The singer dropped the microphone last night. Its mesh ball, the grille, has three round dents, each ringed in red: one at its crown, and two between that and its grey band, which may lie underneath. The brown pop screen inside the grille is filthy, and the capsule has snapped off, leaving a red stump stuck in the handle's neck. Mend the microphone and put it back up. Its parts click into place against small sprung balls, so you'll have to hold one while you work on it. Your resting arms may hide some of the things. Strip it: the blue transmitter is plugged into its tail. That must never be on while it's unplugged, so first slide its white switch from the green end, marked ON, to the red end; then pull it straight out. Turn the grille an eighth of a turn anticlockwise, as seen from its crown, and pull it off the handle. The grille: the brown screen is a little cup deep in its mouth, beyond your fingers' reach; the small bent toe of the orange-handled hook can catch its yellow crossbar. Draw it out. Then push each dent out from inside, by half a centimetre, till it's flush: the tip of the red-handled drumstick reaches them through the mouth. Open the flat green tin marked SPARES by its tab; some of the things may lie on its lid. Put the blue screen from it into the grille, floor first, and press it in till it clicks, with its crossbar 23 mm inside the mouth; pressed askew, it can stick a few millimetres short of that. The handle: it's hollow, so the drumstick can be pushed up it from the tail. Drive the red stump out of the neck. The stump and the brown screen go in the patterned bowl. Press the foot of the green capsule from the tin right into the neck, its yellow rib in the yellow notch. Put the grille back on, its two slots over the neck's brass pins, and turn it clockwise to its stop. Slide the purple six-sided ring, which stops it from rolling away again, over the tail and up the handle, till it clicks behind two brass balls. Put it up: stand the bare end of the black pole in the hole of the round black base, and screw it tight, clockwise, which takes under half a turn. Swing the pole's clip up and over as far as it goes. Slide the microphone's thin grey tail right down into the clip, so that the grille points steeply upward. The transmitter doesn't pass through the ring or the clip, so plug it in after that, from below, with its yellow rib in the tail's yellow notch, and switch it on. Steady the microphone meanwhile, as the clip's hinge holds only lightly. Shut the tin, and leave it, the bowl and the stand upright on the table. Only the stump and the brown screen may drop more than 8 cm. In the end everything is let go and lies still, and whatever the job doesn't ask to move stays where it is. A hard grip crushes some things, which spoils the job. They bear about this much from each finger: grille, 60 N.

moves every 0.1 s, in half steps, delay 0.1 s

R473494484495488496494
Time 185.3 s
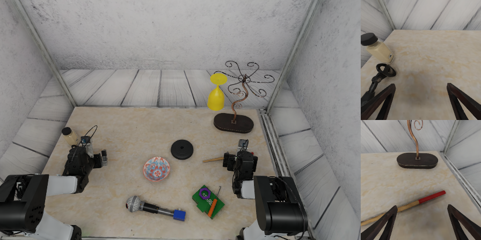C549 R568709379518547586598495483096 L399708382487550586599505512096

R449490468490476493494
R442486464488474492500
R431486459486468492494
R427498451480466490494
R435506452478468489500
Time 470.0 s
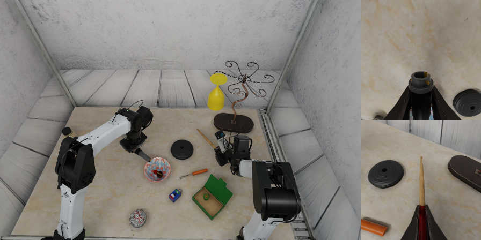C549 R543713387462561570586495551012 L445705383481597514564502576032

R497536495502502509490
R495536494502500507490
R495536490500500506490
R495532488498500506490
R497524489498500506490
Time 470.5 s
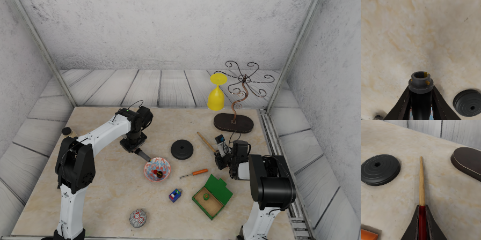C549 R543720387462559571587497550012 L445705383481597514564502576032

R495524488498498506490
R496528486496498505490
R496532484494498505490
R497532482494500505490
R495530480493500504490
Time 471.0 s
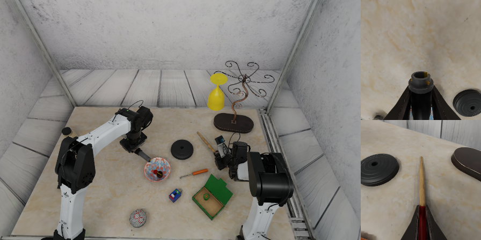C549 R543721388461557572586496550012 L445705383481597514564502576032

R496528478493500504490
R496526478490500505490
R496526478490500505490
R496526478490500505514
R496526478490500505500
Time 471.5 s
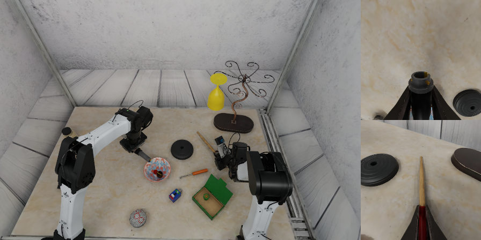C549 R543722388461556573587495550013 L445705383481597514564502576032

R497524480491500504500
R497512489495500503491
R500506494498500501491
R499504496498500501494
R501504496
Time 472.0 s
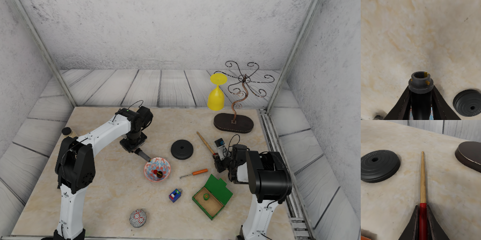C549 R542724386460558571587499550016 L445705383481597514564502576032

R501504496
R501504496
R501504496
R501504496
R501504498498500499520
R501504498498500499520
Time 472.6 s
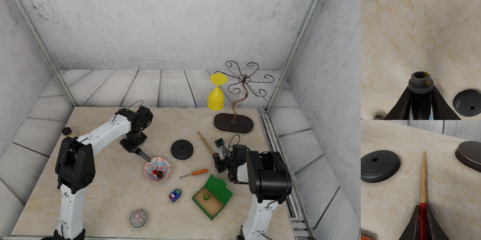C549 R543724386460558571587499550020 L445705383481597514564502576032

R501504498498500499511
R499504498
R499504498
R499504498
R501504498
R501504498
R501504498
R499504498
R501504498
R501504498
R501504498
R501504498
R501504498
R501504498
R501504498
hold
R501504498
R501504498
R501504498
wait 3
R502478494
R502452492
R503422490
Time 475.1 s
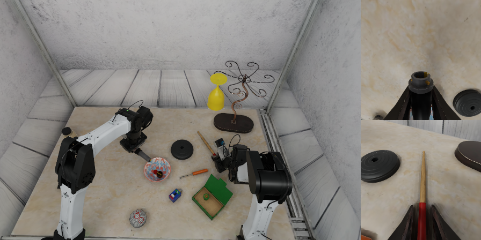C549 R543724385460559570587500550035 L445705383481597514564502576032

R506394495
R492358500511500497500
R475336501514502496500
R456326495510504495500
R441328483505506497500
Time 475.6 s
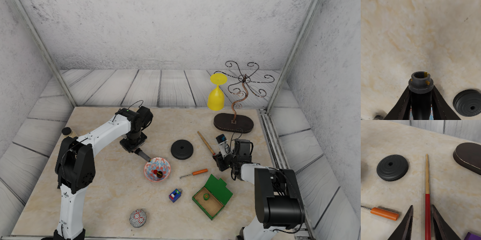C549 R541710379461565565587503550035 L445705383481597514564502576032

R439338472499510498500
R446344465497514497500
R448346458492518498500
R450346452490520497500
R449350441485524495500
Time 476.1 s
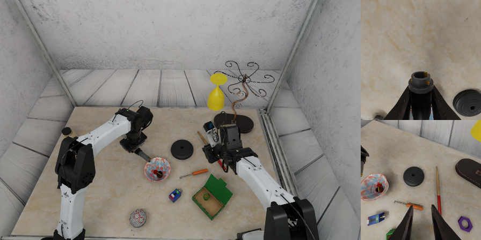C549 R527684372464572560587502550035 L445705383481597514564502576032

R450358429481528494500
R463392420477532493506
R476432418471536492506
R497468441476532491500
R509498448478532491500
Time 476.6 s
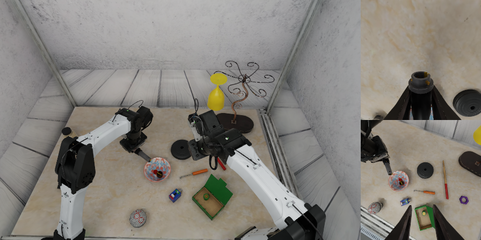C549 R514665357475584547591504542041 L445705383481597514564502576032

R514514452481532494500
R507510460488526499500
R507524469491524502500
R509540476493522502500
R511552476493520502500
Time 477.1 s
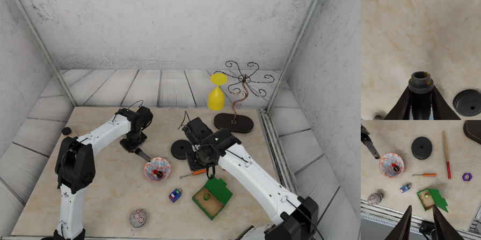C549 R517674346490595530596501528041 L445705383481597514564502576032

R501524490502516507500
R498520499507514510500
R499526504509514513500
R502544499505514512500
R496524507511512514500
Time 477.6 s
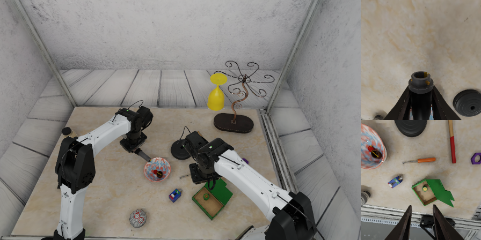C549 R522689338500599517598496520041 L445705383481597514564502576032

R492522514512512516500
R493528517512514516500
R499542512508514515500
R493530517508512515500
R487522521512510516500
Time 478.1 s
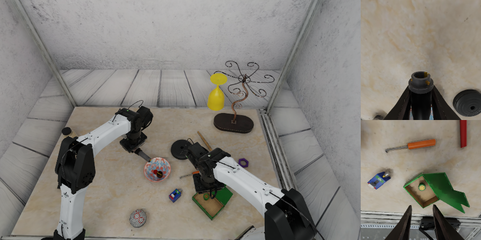C549 R527703332504600507599495514041 L445705383481597514564502576032

R484520527513508514500
R486522525513508514500
R486518525513508512500
R484512527514508515500
R481506528515506513500
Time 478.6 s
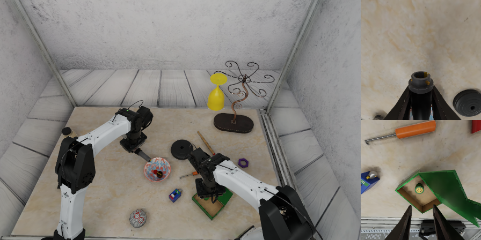C549 R529710331504600504599495512041 L445705383481597514564502576032

R483504528515506513500
R483502528513506512500
R483502528513506512500
R483502528513506512500
R484500527515504513500
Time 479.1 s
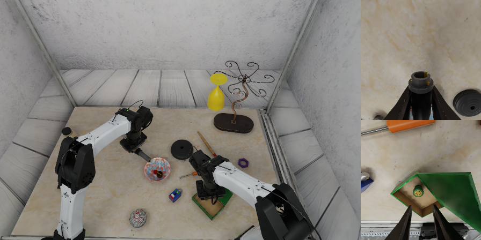C549 R530713330505600502599495510041 L445705383481597514564502576032

R481494528515504513500
R481488530517504513500
R478486531517504513500
R480486532517504511500
R481486530516504511500
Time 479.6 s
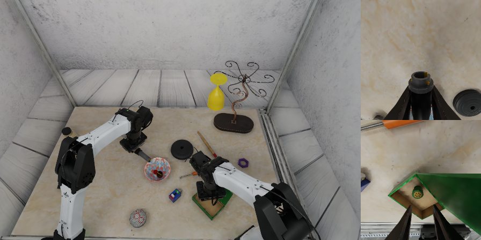C549 R530715331504600503599496510041 L445705383481597514564502576032

R484486527514504510500
R487486521512502510500
R489486516508502507500
R493490508505500504500
R497496503
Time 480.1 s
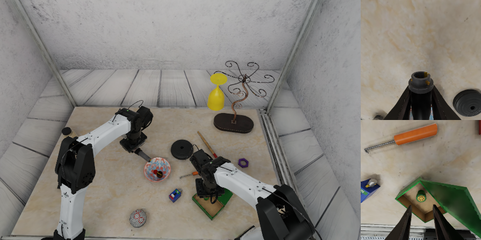C549 R528713334500600508600500508041 L445705383481597514564502576032

R497496503
R498496501
R498496501
R498496501
hold
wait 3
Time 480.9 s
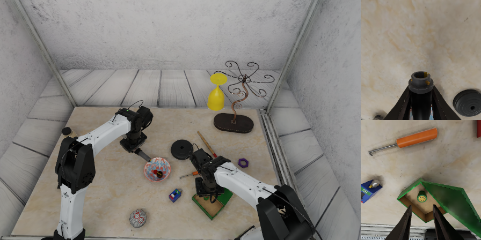C549 R527713334499600509600500508041 L445705383481597514564502576032

R502514494496494499500
R503526490492488498500
R503528490492488498500
R503536488490488497500
R504542487493492496500
R506542487493494496500
R506536487495494496500
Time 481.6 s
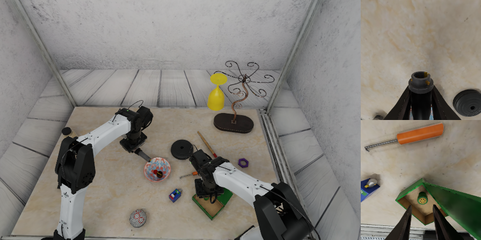C549 R527715334499600507599500512041 L445705383481597514564502576032

R505534491494496498500
R505536491494496498500
R505538491495496496500
R507536490495496496500
R507528490495496496500
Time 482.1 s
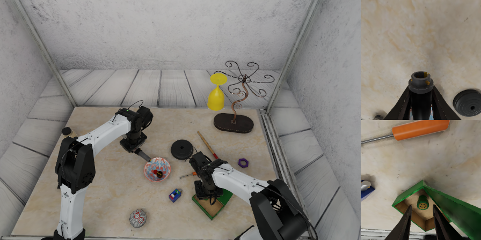C549 R527719334499600507599500512041 L445705383481597514564502576032

R507524490495496496500
R507522490495496496500
R508522488495496496500
R508520488495496496500
R508522488495496496500
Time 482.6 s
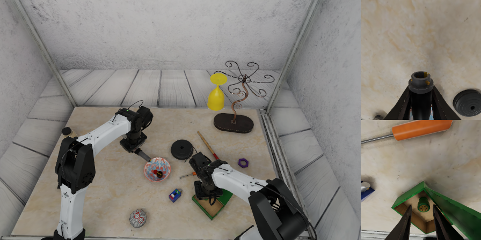C549 R527720334499600507599501512041 L445705383481597514564502576032

R507518490495496496500
R506510495
hold
hold
hold
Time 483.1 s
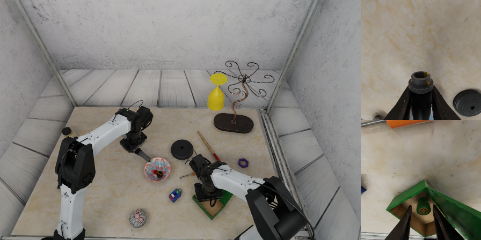C549 R528722332500600504599500515041 L445705383481597514564502576032

R502500501500502500494
R502500501500502500494
R502500501500502500488
R501500498500500500488
R501500498500500500488
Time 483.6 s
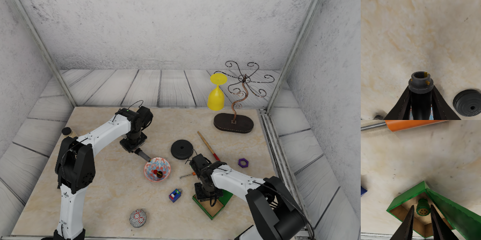C549 R528722333499600505599500514029 L445705383481597514564502576032

R501500498500500500488
R500498500500500500488
R500498500500500500488
R500498500500500500494
R498462499500500500494 L490480491504514499490
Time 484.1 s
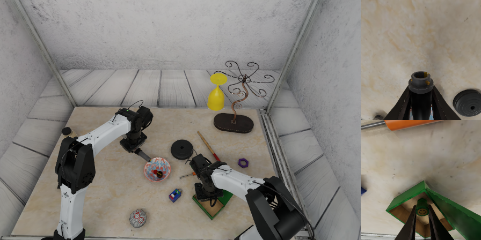C549 R528722333499600505599500514023 L445705383481597514564502576032

R497428497500500500494 L483460480510530501490
R481402494498496508504 L479444473515540500490
R466394494495492515500 L484428483522546496490
R471422485492492514500 L492442498522536496490
R460436474486488519500 L496460499519536499490
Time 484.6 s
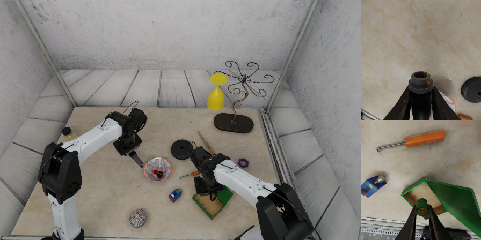C549 R525710334496600506599503515023 L442698377484597521577499564032

R449436468483484524500 L499472496516536501490
R437428473485482529500 L498476491514536502490
R427424480483480537500 L500466487519540499490
R421428477480478540500 L501460488523544499490
R437446479482482532500 L504468493520536497490
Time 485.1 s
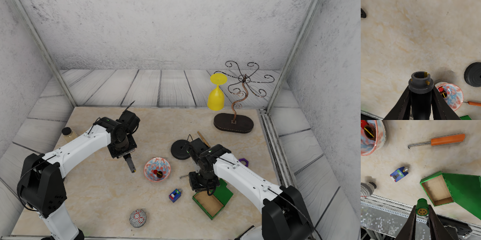C549 R517698332482598497596518521023 L439694372489595529588496547032

R430452482480480534500 L510470493520538497490
R422450483479478536500 L517476491520540495490
R426454489482480534500 L515482490518536497490
R421456493482480539500 L519478487520540495490
R420458497479478542500 L521476485523544494490
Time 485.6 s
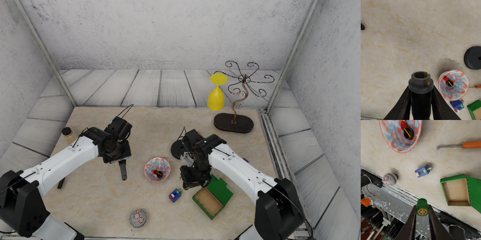C549 R505691331466593485589537527023 L439690366496593538596493526032

R411464505478476548500 L524484474524550497490
R410468509476474553500 L527484471526554495490
R406476514475474555500 L535488473526556495490
R401478523477474558500 L539492474527556493490
R401486531479474558500 L543498475527554493490
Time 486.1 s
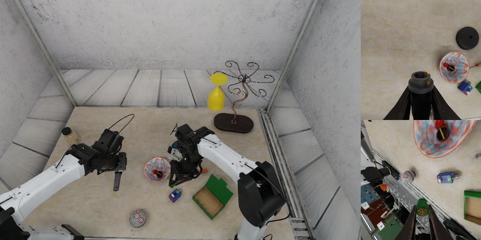C549 R491690334449579466574560530023 L440690356509589545600492497032

R402492536481476559500 L545502474527554493490
R428488527488482549500 L541494489525540493490
R433492528488484547500 L542494492525538493490
R432494532486484548500 L545496490526538491490
R435496535487486544500 L541500489523534492490
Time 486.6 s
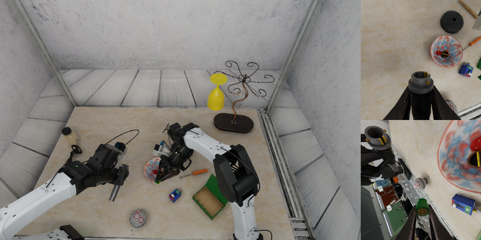C549 R477694340437561452553579531023 L444694347522585548595493470032

R458496517488490532500 L545504480524540490490
R479480500491494522500 L555508477526544491490
R487468496495498517500 L560518467528548489490
R488470499495498515500 L561518470526546489490
R490474499494500513500 L555506485524536488490
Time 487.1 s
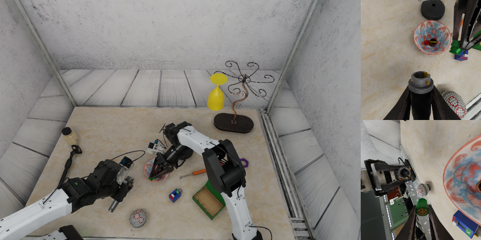C549 R472696343433552446542585530023 L449702337533582547584497446032

R490476499495500511500 L556496495525532486490
R492482500495500509500 L554490499523528486490
R494490498496500505500 L550490500521526485490
L548488501519522487490
L540482507517516486490
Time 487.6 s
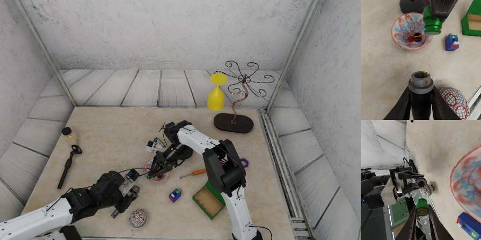C549 R471693343431547445538588529023 L454707332542579544573500431032

R499504502 L539476516515510486490
R499504502 L536472521512506487490
L537472523510504488490
L538470526510504488490
L542464529510504488490
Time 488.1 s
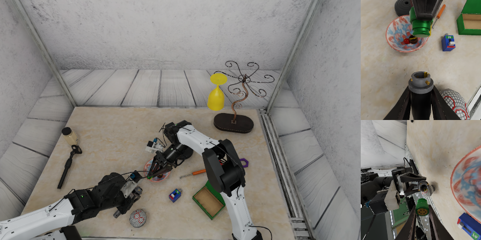C549 R470693343431547445537588528023 L456708331544578544570501429032

L543456529513504485490
L540454526513504485490
L535460523513504485490
L531462522512504487490
L531464522512504487490
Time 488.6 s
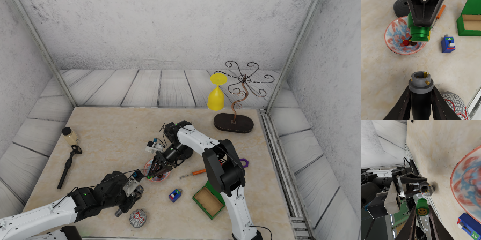C549 R470693343431547445537588528023 L458708332544579544570501428032

L531464522512504487490
L528468519510502486490
L521476513507502490490
L513486506504502495490
L506494502
